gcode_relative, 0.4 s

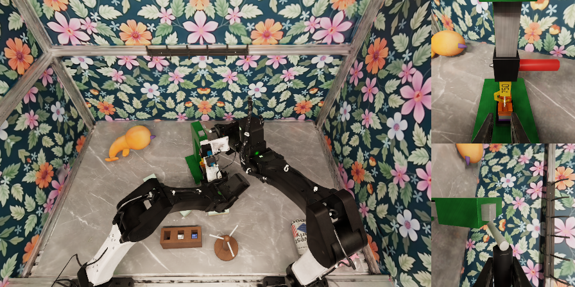R 445 -68 274, 78 57 -28, 26 11 96, 19. L 400 -24 96, 90 36 -25, 37 -93 0, 20. Camera -125 -60 885, 64 0 -77, -1 -100 -1

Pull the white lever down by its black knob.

T1 G91 G1 X-0.2 Y0.2 Z0.0 A0.1 B0.0 C0.3 S12.0
T2 G91 G1 X0.0 Y0.0 Z0.0 A0.0 B0.0 C0.0 S18.8
